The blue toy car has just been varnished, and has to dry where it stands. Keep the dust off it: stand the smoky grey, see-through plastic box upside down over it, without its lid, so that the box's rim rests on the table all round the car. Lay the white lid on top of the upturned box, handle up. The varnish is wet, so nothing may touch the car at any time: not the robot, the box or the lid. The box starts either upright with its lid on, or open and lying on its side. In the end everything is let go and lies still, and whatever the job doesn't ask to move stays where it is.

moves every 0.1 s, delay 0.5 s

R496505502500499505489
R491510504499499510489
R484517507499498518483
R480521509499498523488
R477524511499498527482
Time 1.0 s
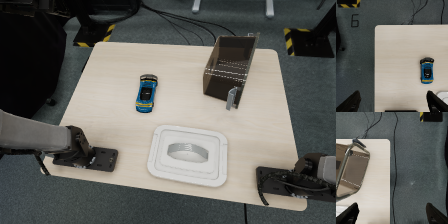C563 R599563326506586550599499489093 L426564352509588546599497486093

R474523512500498529488
R472520513502498531483
R472519514502498531488
R472517514503498531493
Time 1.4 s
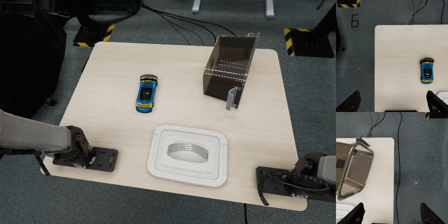C563 R597566326498587549599507490075 L426564352509588546599497486093

R472516514503498532500
R472515513503498532500
R473514513503498532500
R473513513503498532500
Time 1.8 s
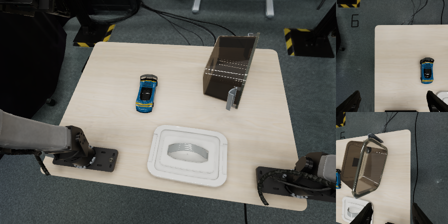C563 R591575329473585546593535490050 L426564352509588546599497486093

R474512513503498532500
R475511513503498532500
R476510513503497532500
R476510513503497532500
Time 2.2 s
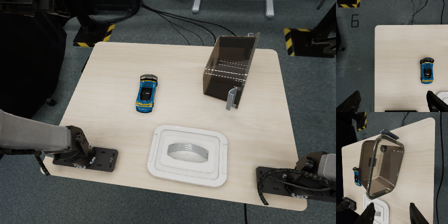C563 R584583332450574545580560490049 L426564352509588546599497486093

R476509512502497532500
R476508511502497532500
R477506511502497531500
R480501508503496525500
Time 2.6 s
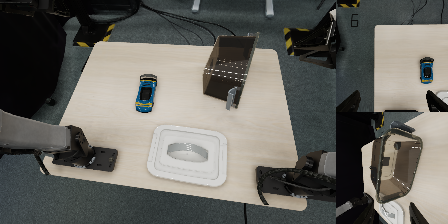C563 R577590335431558544561579490049 L426564352509588546599497486093

R482497507503496521500
R484495506502497518500
R484497505501497516500
R486498503499498515500
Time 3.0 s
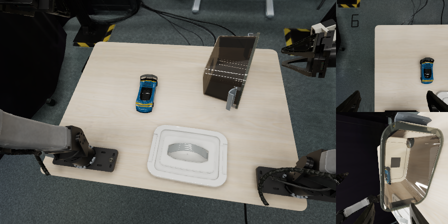C563 R573596338420540544540591490049 L426564352509588546599497486093

R487497503499498511500
R488495503499499509500
R488495503500498507500
R488493502500499506500
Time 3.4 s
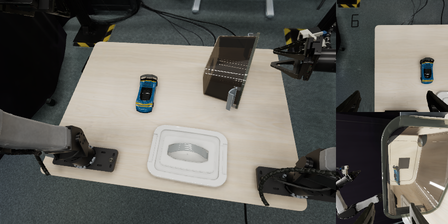C563 R569599340413525542524597493049 L426564352509588546599497486093

R489491502501499506500
R491490501501499505500
R494489501502498505500
R495490499502498504500
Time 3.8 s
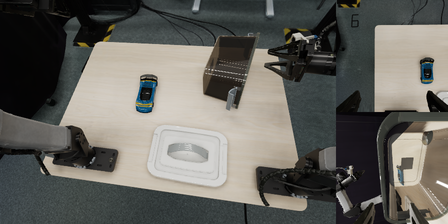C563 R566601341411521541519598491049 L426564352509588546599497486093

R495491497501498504500
R494491497501497504500
R494491496501497504500
R495492496500498504500
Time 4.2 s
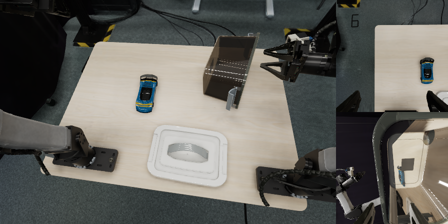C563 R565601342412520542518598490049 L426564352509588546599497486093

R497494497500498503500
R498496498
hold
hold
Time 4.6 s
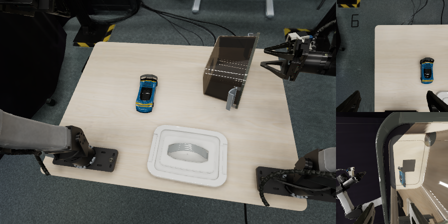C563 R564600343411519542517598491049 L426564352509588546599497486093

R501500502
R501500503
R501500503
R501501502
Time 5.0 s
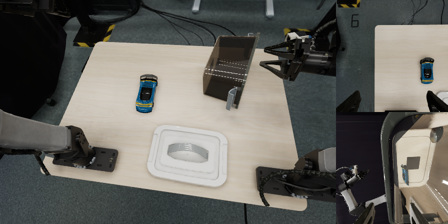C563 R563599342410516540514599491049 L426564352509588546599497486093

R501502501
R501502501
R500503500
R500502500
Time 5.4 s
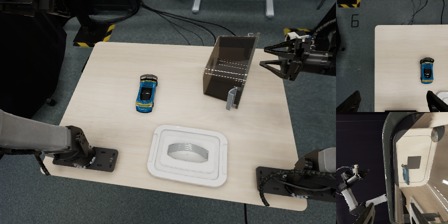C563 R563598342410516540514599492049 L426564352509588546599497486093

hold
hold
R497501501
R494500503
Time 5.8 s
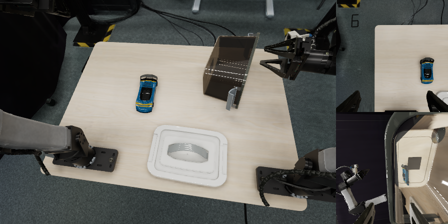C563 R563598342410516540514599493049 L426564352509588546599497486093

R489500504
R487501504
R486501506
R487499509501503498500
R489499510502503497500
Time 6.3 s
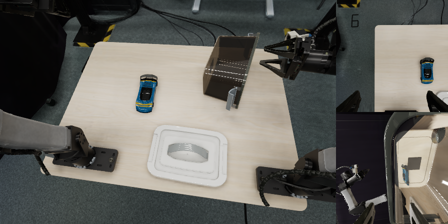C563 R563598342410516540514599493049 L426564352509588546599497486093

R490498510502503497500
R492498510503504497490
R493500508502504498490
R497500506502504498460
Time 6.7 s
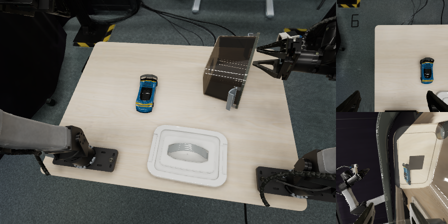C563 R558599343409515537512599490049 L426564352509588546599497486093

R500499505502504498460
R502499504502504498480
R501502501499503499490
R501502501499503499490
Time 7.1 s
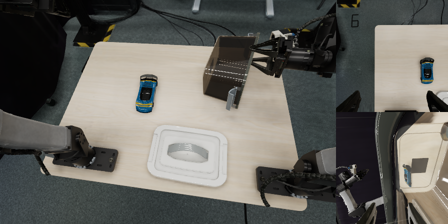C563 R554600345408516537513599491042 L426564352509588546599497486093

R502502501499503499490
R501502500
R502502500
R502494500
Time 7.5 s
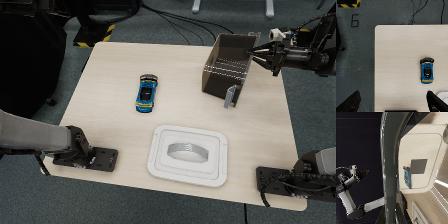C563 R553599346409515539513599493011 L426564352509588546599497486093

R501486501
R499480498499504500490
R496474496501506501490
R495476496503504501490
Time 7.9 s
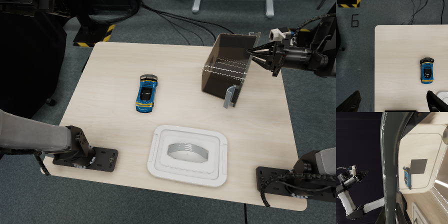C563 R553599346409515539514599493011 L426564352509588546599497486093

R496480499505501501490
R498485503506499501490
R499488503506498500490
R499488502507497500490
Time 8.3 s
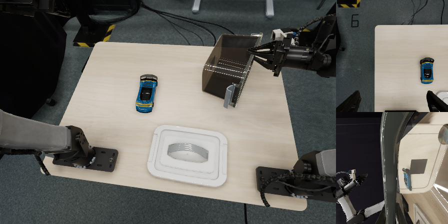C563 R553598346412519544515598488011 L426564352509588546599497486093

R498488502507497500490
R498488501507497500490
R498489501507497500490
R498490501506497500490
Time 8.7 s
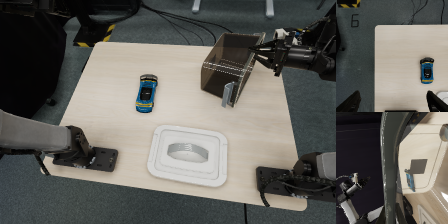C563 R553595345414519547513598484011 L426564352509588546599497486093

R498492500504498500490
R499494500503498500490
R499496500
R500498500
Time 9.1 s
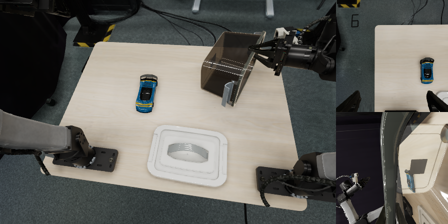C563 R553595345414519547514598486011 L426564352509588546599497486093

hold
hold
hold
hold
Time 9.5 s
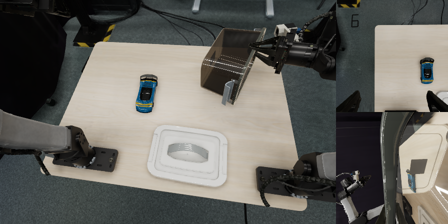C563 R552593346413516546514599491011 L426564352509588546599497486093

R497499497499505500490
R495497495499509500490
R490499491499516501490
R490502491498522501490
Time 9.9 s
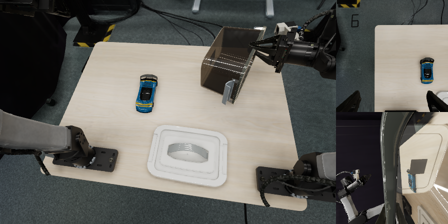C563 R552592346412516546514599492011 L426564352509588546599497486093

R491505494498526502490
R495502499498528502490
R499501504500529502490
R501500506500529502490
R503502506500529502490
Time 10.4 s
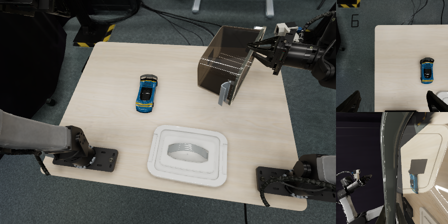C563 R548591342415516550514599493011 L426564352509588546599497486093

R505502506500529502490
R507502506500529502490
R508502507500529502490
R510503507500529502490
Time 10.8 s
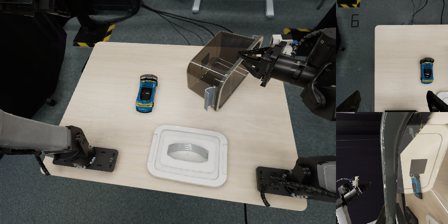C563 R541591337424516563513599490011 L426564352509588546599497486093

R511504506500529502490
R512505505500529502490
R513504505500529502490
R513503505501529502490
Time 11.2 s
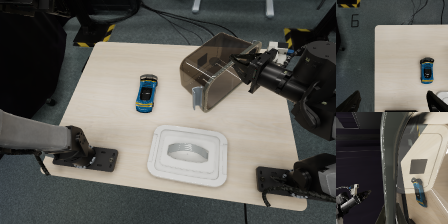C563 R535590334437516576511599489011 L426564352509588546599497486093

R513503505501529502490
R512506505501529502490
R512504506503529504490
R515498509504525505490
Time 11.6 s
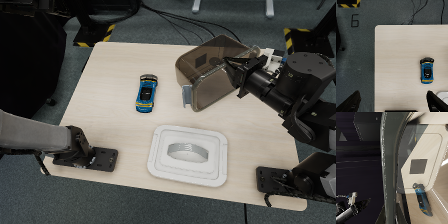C563 R531591333448516584510599487011 L426564352509588546599497486093

R518495510505521506490
R519492511506517507490
R515495509506513507490
R512501506504511505490
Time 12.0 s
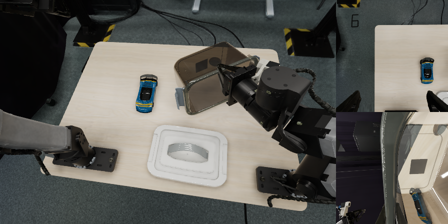C563 R528595330462520590513598483011 L426564352509588546599497486093

R512503504503509504490
R513506502502509503490
R513509502502508503490
R514511501501508502490
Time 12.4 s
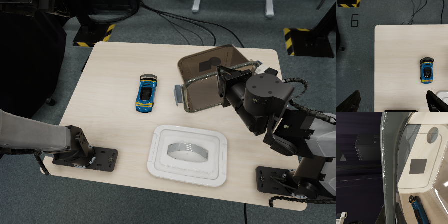C563 R529597332473518595510598484011 L426564352509588546599497486093

R513509501501508502490
R513505501501508503490
R513504501502508503490
R513505501501508502490
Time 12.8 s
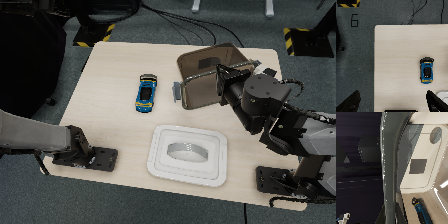C563 R528597333474516595508599486011 L426564352509588546599497486093

R514505501501508501490
R514505501501507501490
R512504501500507501490
R509503501500505501490
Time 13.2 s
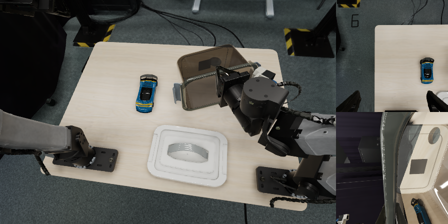C563 R528598333474516595507599486011 L426564352509588546599497486093

R506502501500504500490
R503502500
R501502500
R500502499
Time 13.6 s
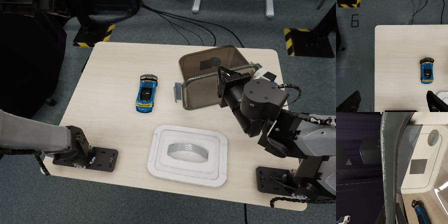C563 R530599333477514596506599487011 L426564352509588546599497486093

hold
R499502499
R499501499499499499540
R499501500499499499540
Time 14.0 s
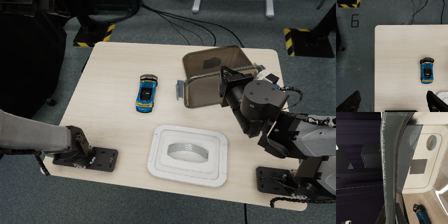C563 R532599333481514597504599487011 L426564352509588546599497486093

R499501500499499499534
R499502499499499498508
R502500489
R504497478
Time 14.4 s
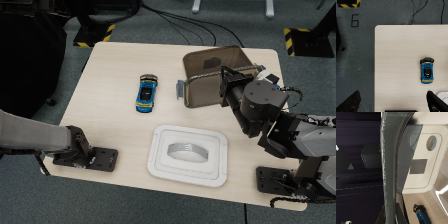C563 R532599333481513597503599487022 L426564352509588546599497486093

R507497472498499497500 L504503499500504498477
R511501472496501496500 L508506499500509496477
R516508482493500490500 L514511497500515494465
R519513489492497485500 L519514497500520492476
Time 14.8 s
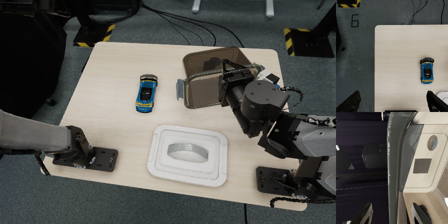C563 R532598333481512597503599488055 L426564352509588546599497486093

R522515496490494480487 L523514496502524491464
R521515500488490477487 L526512496503526490476
R519514502487486475478 L528513496504527489464
R516509501486483476485 L529512496505527488476
